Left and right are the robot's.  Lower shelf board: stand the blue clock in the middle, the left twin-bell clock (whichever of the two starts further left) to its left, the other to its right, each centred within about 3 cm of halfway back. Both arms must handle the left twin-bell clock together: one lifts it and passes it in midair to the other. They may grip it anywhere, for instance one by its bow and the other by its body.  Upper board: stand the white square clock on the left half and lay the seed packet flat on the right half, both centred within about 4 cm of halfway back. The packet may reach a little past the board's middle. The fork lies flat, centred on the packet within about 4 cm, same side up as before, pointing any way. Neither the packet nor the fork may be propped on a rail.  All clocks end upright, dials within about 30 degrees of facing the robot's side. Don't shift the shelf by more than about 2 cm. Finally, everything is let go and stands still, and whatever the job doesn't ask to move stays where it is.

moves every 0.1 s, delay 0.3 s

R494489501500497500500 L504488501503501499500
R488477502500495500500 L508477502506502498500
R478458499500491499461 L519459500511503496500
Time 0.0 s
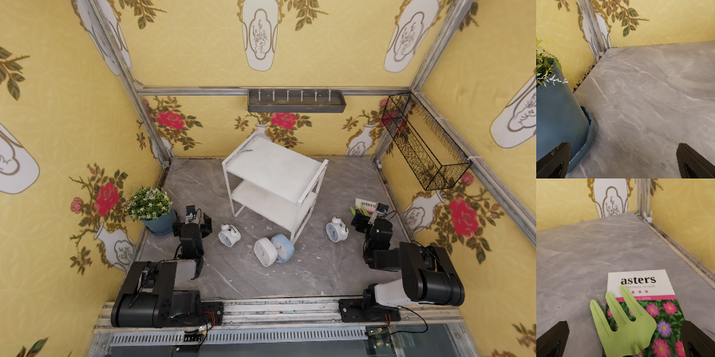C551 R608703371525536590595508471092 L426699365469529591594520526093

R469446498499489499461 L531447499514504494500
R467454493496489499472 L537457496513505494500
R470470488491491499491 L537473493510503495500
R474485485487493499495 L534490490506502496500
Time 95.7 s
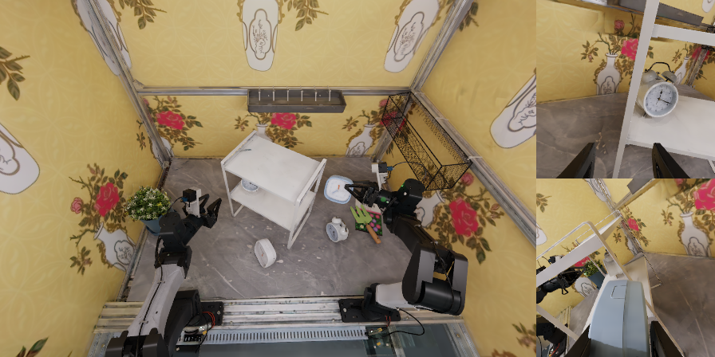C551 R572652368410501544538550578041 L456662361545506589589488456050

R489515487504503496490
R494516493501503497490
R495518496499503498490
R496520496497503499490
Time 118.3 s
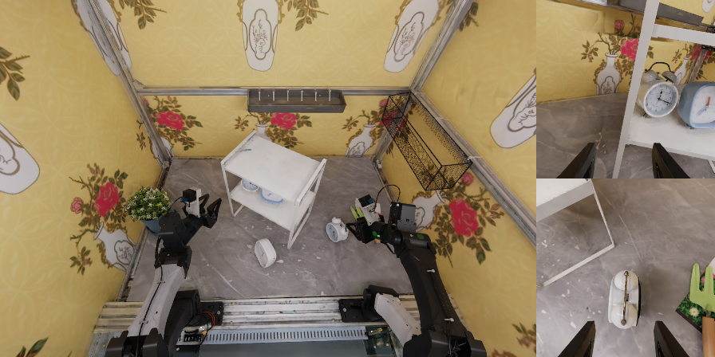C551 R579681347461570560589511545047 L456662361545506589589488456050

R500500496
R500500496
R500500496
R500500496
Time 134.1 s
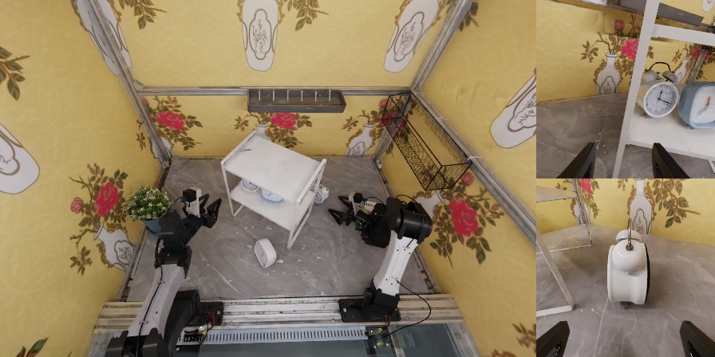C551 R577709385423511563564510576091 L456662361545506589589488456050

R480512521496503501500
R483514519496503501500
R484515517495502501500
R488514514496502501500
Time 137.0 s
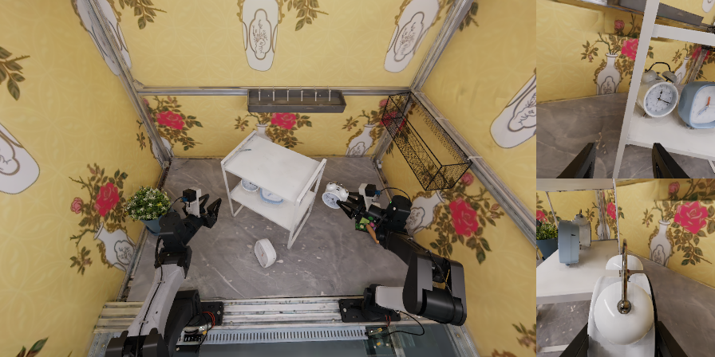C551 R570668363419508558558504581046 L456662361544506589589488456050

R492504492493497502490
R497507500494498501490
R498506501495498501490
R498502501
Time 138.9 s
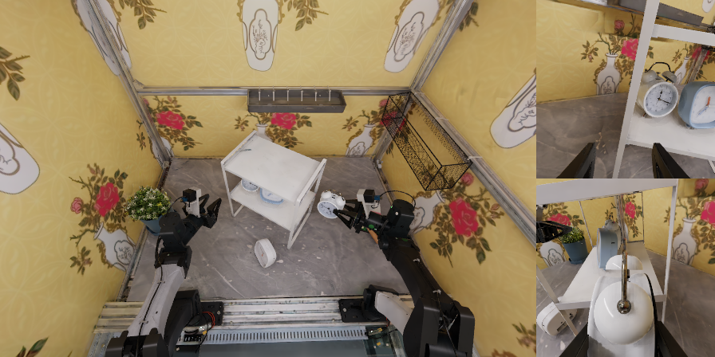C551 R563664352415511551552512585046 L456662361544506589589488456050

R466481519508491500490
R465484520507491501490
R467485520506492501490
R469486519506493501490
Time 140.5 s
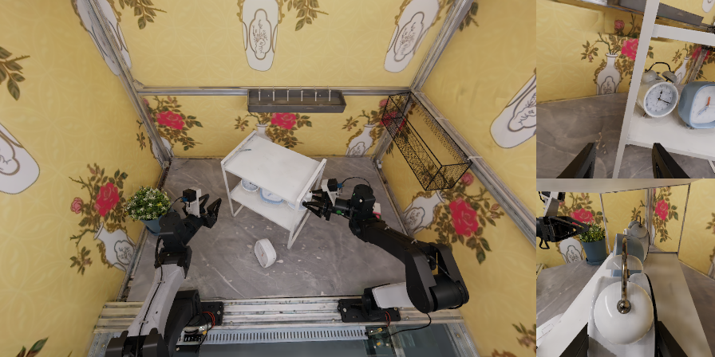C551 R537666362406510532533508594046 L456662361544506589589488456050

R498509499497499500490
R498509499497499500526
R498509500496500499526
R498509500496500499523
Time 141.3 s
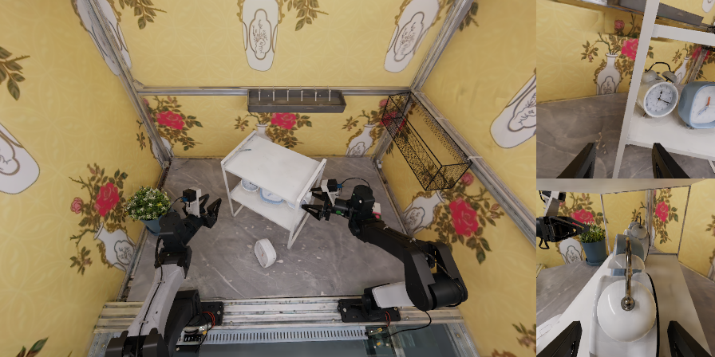C551 R537666362406509532532507594070 L456662361544506589589488456050

R498506501
R498505501
R498505501
R498504501
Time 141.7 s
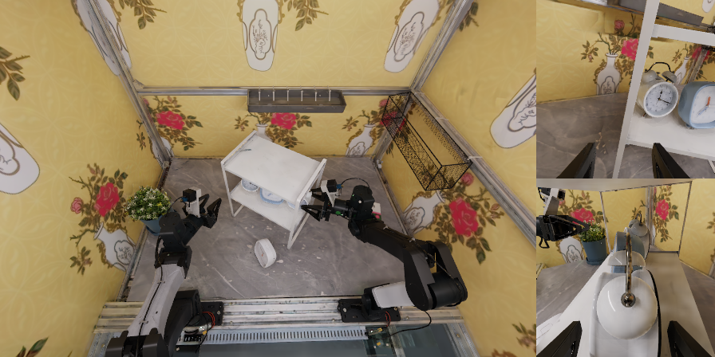C551 R537667361406509532532508594070 L456662361544506589589488456050

R499504500
R499504500
R499504500
R499504501
R499504501
R499503501
R499502500
R499502500
R499502500
R499502500
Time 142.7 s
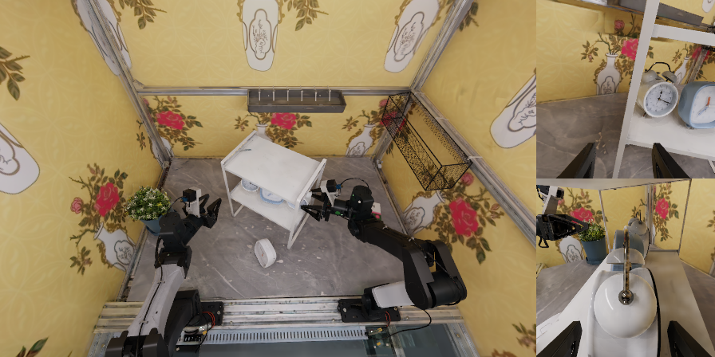C551 R537668362406510532533509594070 L456662361544506589589488456050

R499502500
R499502500
R499502500
R499502500
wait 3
R509498495
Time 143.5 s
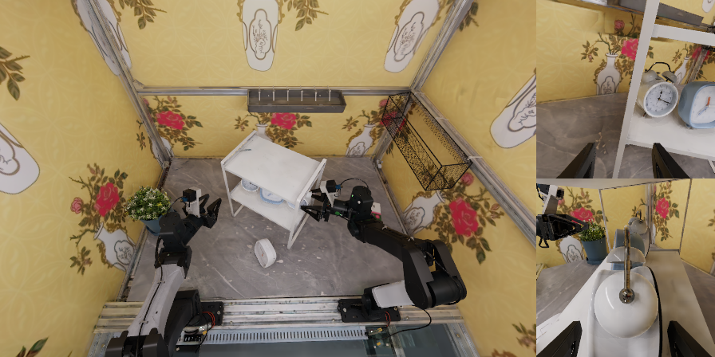C551 R536668362406510532532509594070 L456662361544506589589488456050

R519496490499499499500
R530488486
R537479485502498500500
R526482485502496500500
R510498476500501500518
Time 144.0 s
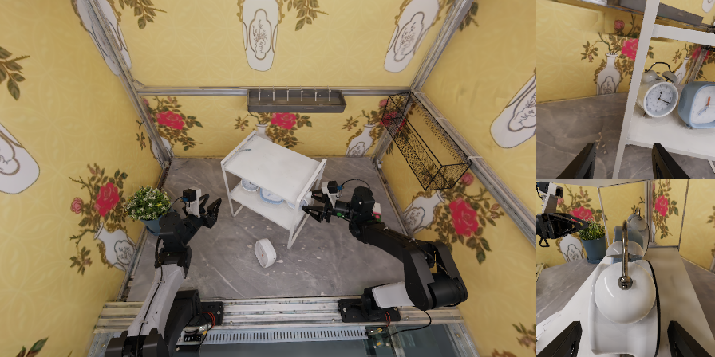C551 R539668361406510533534510594070 L456662361544506589589488456050

R498512468497506500518
R496516468497508500509
R492515474498512501500
R489515481498515501500
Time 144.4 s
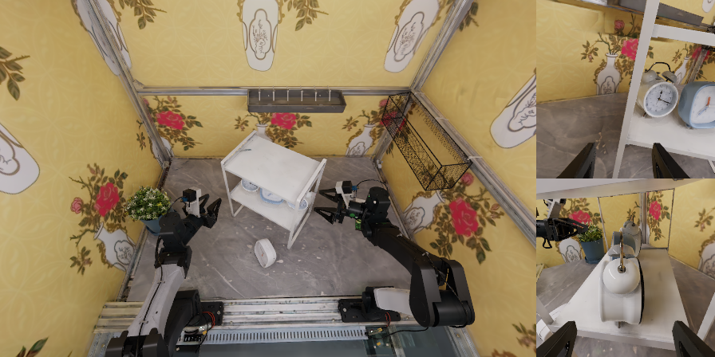C551 R547666357407510535536510593083 L456662361544506589589488456050

R485519478498517502500
R492511488499516502500
R493510493499518502500
R492511493499520502500
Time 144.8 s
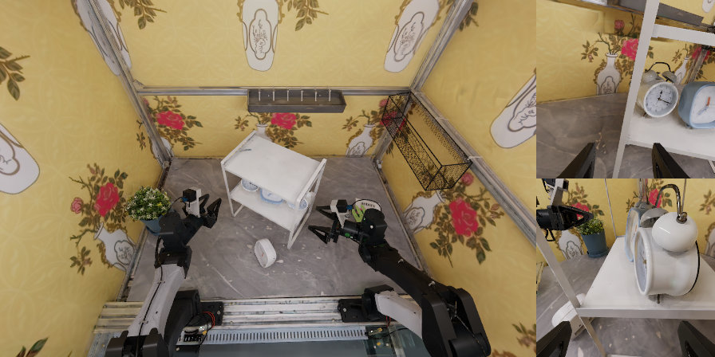C551 R542674344410513541542514589088 L456662361544506589589488456050

R486516485498521502500
R494510494499519502500
R496507500499522502500
R494505500498524501500
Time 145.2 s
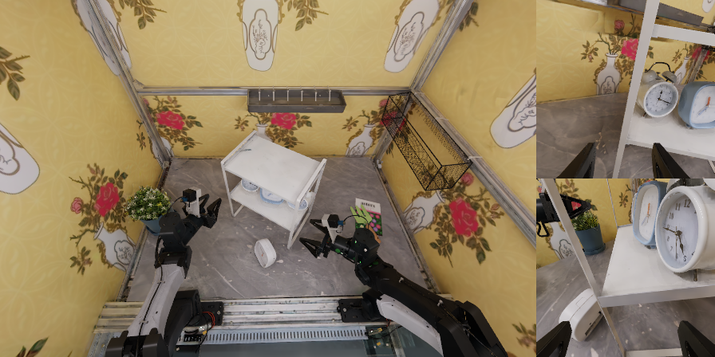C551 R535681335414515548550517585088 L456662361544506589589488456050

R485508488497522501500
R493505497498521501500
R496502501499523503500
R493496499501523506500
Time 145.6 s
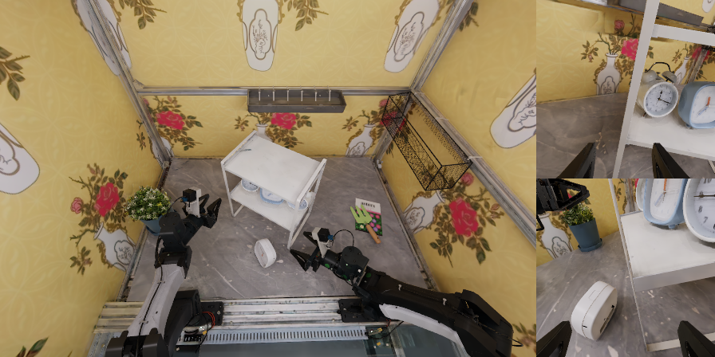C551 R528686327419518556558519579088 L456662361544506589589488456050

R481491487502519509500
R486483495502517511500
R487486499502520513500
R488490499502521515500
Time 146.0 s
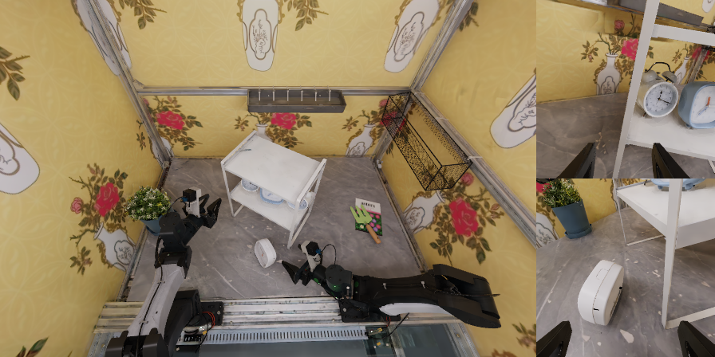C551 R522695320428527564569517571088 L456662361544506589589488456050

R484501493501518512500
R488501494501517512500
R492489499501515514500
R493491500501513513500
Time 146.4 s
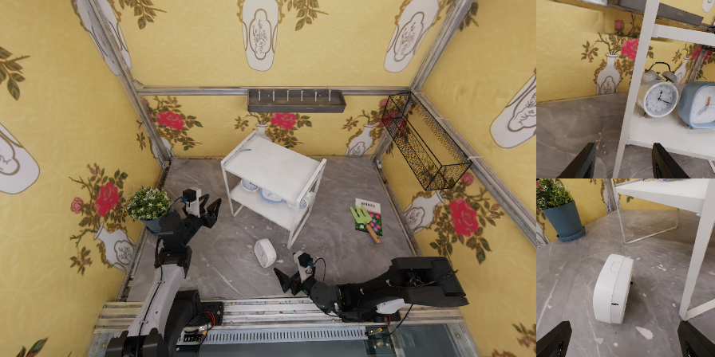C551 R516700315435525572576517562088 L456662361544506589589488456050

R495495501501511510500
R495500500501510507500
R495499500501508506500
R495498500501507506500
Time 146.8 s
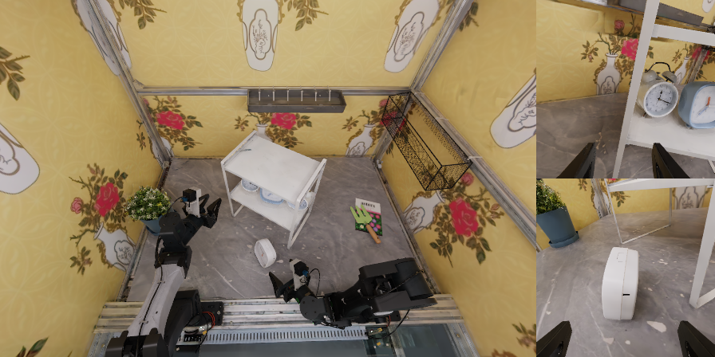C551 R513702312442520579581521554088 L456662361544506589589488456050

R496499500501507505500
R496501499501506504500
R496500499500505504500
R498498501500504503500
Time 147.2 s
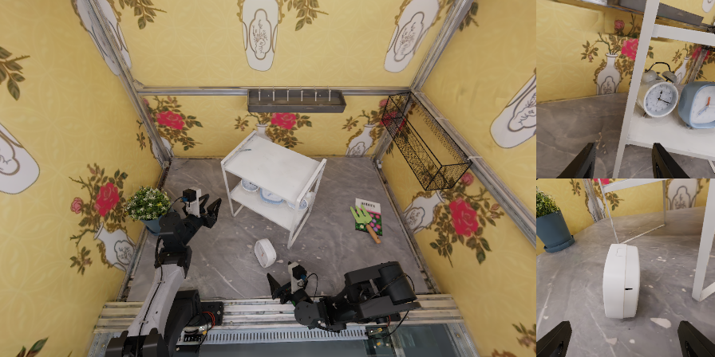C551 R512704311446518582583523550088 L456662361544506589589488456050

R500496502500503502500
R500496502
R500497502
R500497502
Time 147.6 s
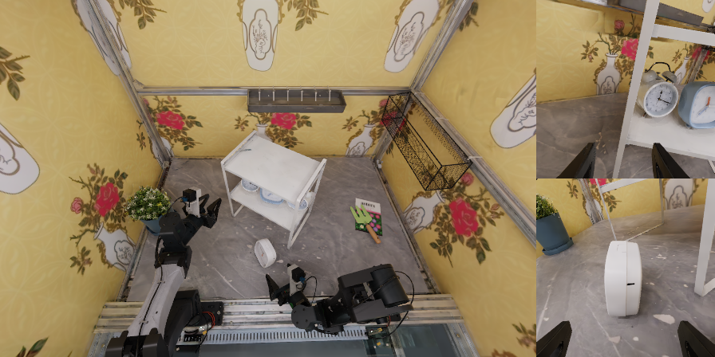C551 R511705311447517583584526548088 L456662361544506589589488456050

R500497502
R500497502
R500497502
R499497502
R499497502
R500498501
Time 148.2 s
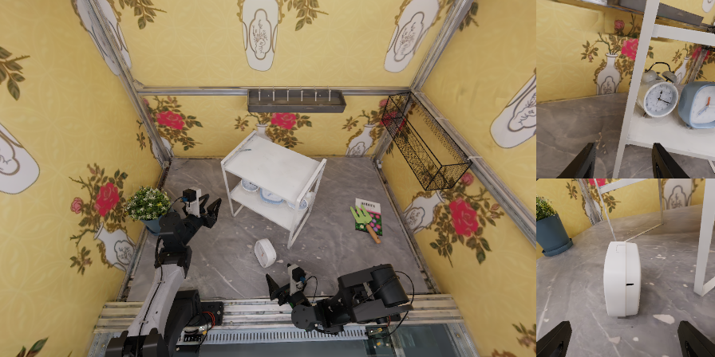C551 R511705311448517584584526547088 L456662361544506589589488456050

R500498501
R500498501
R500498501
R500498500
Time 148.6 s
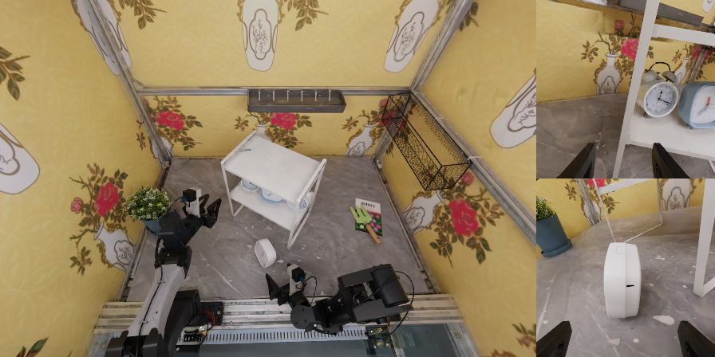C551 R511705311449517584585526546088 L456662361544506589589488456050

R500498500
R500498501
R500498501
R500498501
R494498508
R488499515501500500500
R482500521
R479502523501497499500
R479503521500496499500
R479502520500495499500
R480503516500495499500
R482504514501495499500
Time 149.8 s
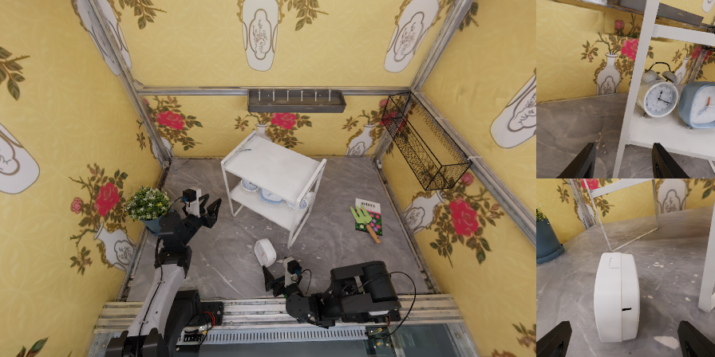C551 R508705318452516586586526543088 L456662361544506589589488456050

R485504510501495499500
R488503507501495499500
R492500503500496500500
R495499500500497500500
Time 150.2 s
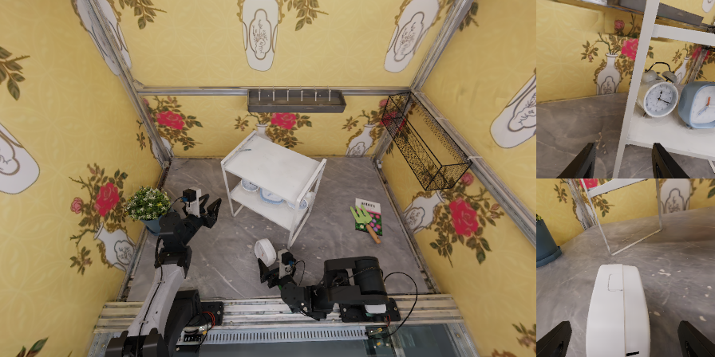C551 R503706325452516586586526543088 L456662361544506589589488456050

R496500499500497500460
R497500500500497500460
R497500499500497500460
R497499500500498500460
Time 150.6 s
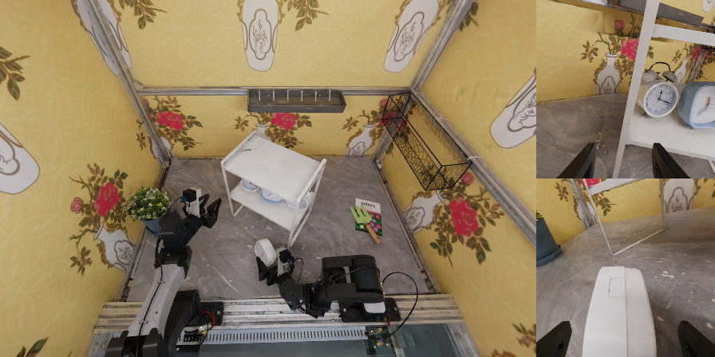C551 R502706326451517585586525545078 L456662361544506589589488456050

R497499500500498500461
R497499500500498500462
R497499500500498500462
R496485500501498501490
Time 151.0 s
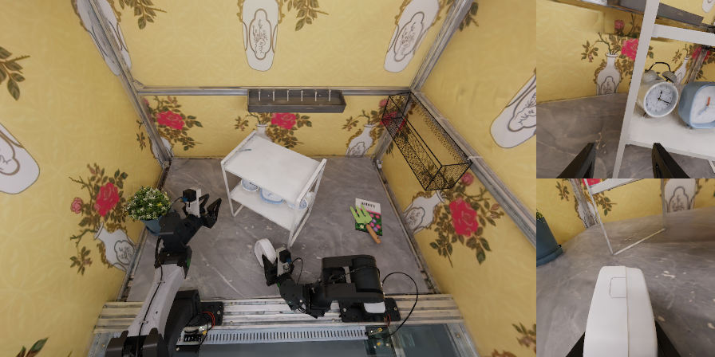C551 R502706326450517585586525545039 L456662361544506589589488456050

R494470501501498502490
R492452503501496503490
R490441505501495503490
R485435508500492500490
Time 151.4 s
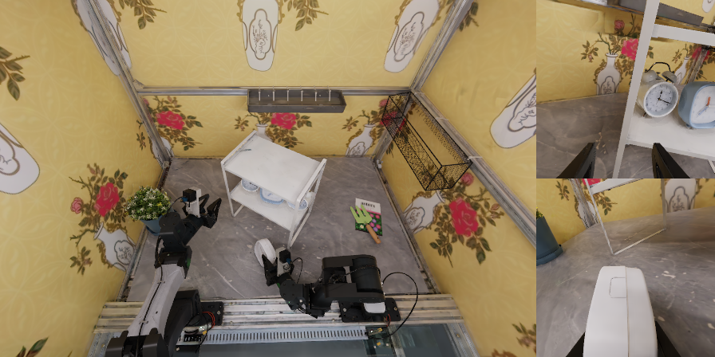C551 R502705326450517585586525545039 L456662361544506589589488456050

R481436509500489497490
R479436510500486494490
R479439509500484493490
R478441508500483492490
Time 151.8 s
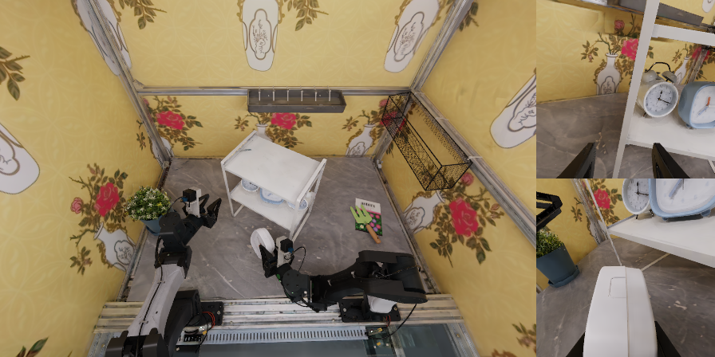C551 R499684328446512584582532548039 L456662361544506589589488456050

R478440507500482492490
R478437506500481493490
R480435506500480494490
R480439508499480493490
